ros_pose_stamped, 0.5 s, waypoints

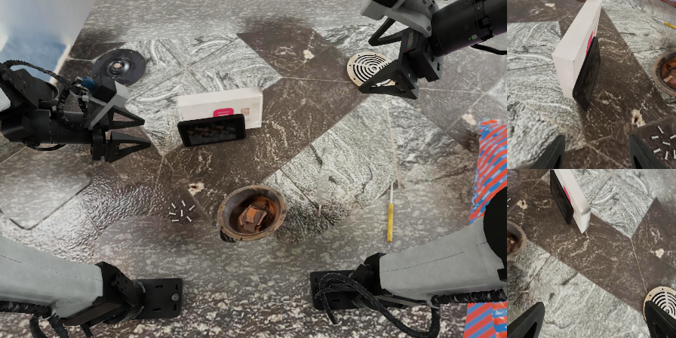R 352 -217 266, 28 53 -80, 94 -33 11, 93. L 316 210 124, 23 -80 -55, -93 -35 12, 60. Camera 49 -3 564, 38 -3 -93, -4 -100 2
right_pose: {position: {x: 0.3515, y: -0.2165, z: 0.2656}, orientation: {x: -0.762, y: -0.563, z: -0.288, w: 0.138}}
right_gripper: {position: 0.0930}
left_pose: {position: {x: 0.3163, y: 0.2104, z: 0.1237}, orientation: {x: 0.741, y: -0.475, z: 0.357, w: 0.313}}
left_gripper: {position: 0.0597}

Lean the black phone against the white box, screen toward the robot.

finished: true
